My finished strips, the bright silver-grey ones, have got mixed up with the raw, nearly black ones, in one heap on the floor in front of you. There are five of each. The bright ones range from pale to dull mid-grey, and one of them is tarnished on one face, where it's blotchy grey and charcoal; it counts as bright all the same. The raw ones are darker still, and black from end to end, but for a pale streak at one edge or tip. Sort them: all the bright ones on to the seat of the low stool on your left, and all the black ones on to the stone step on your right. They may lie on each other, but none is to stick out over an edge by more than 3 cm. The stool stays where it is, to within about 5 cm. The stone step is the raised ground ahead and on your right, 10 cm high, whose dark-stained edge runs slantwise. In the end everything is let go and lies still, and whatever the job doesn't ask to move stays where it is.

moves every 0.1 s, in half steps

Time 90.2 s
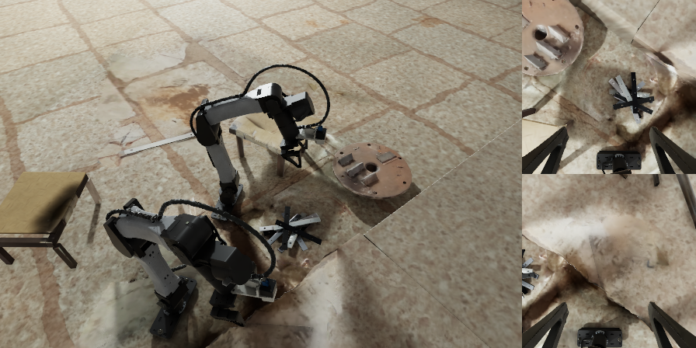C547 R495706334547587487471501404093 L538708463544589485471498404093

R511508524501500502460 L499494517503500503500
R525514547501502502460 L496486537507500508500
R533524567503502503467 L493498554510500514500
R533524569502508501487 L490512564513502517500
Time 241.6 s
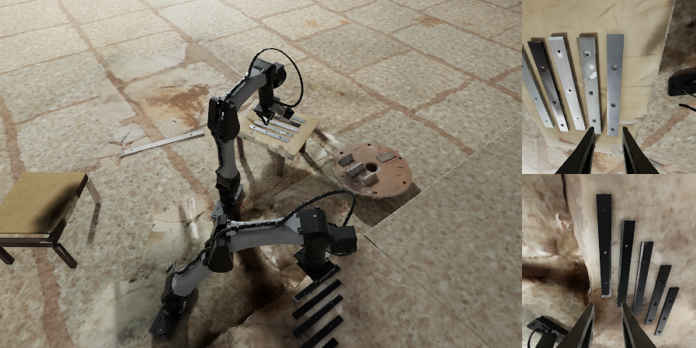C547 R539738368507600501561496421033 L510722530509599509448512415032

L502468499510500493500
L504468501510500493500
L504468501510500493500
L502472499508500493500
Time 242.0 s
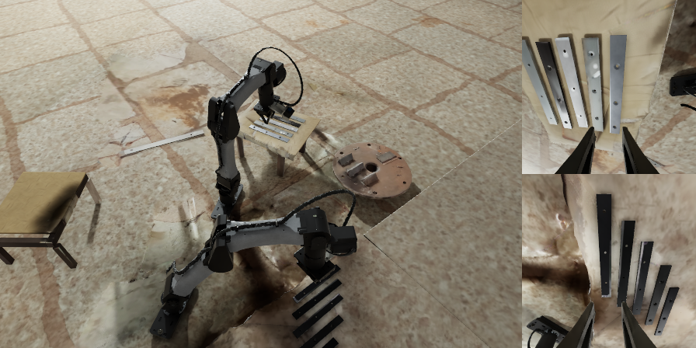C547 R539738368507600501561496421033 L510720531510599511449515416032

L501482496505500496500
L499490496
hold
hold
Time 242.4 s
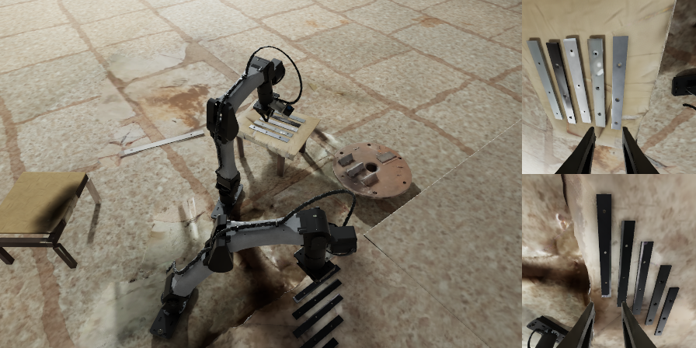C547 R539738368507600501561496421033 L510718530512598514449518416032

hold
hold
hold
hold
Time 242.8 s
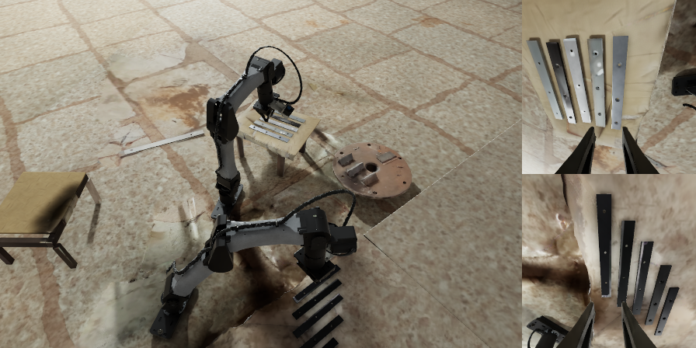C547 R539738368507600501561496421033 L510718530512598514449518416032

hold
hold
L499504498
L499504498
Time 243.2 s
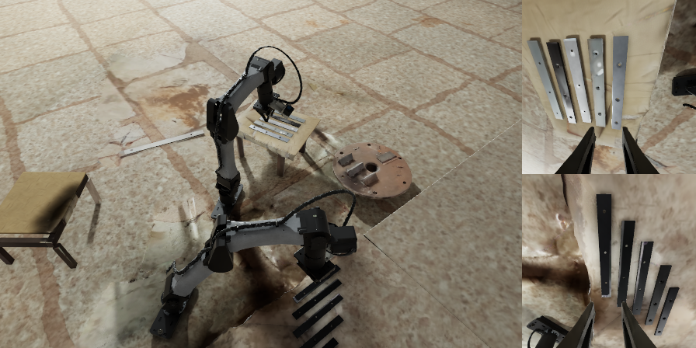C547 R539738368507600501561496421033 L510717530512598514449518416032

L499504498
L499504498
L499504498
L499504498
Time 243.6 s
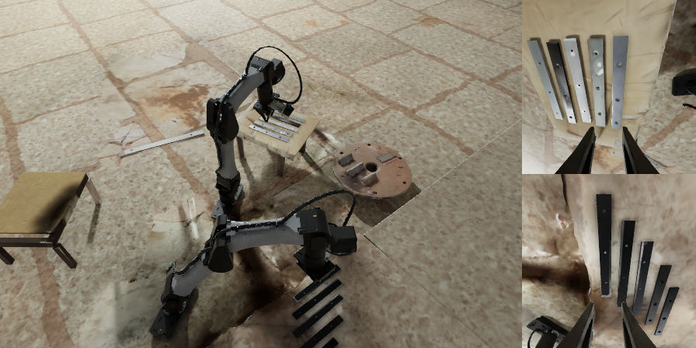C547 R539738368507600501561496421033 L510717531512598514449518416032

L499504498
L499504498
done
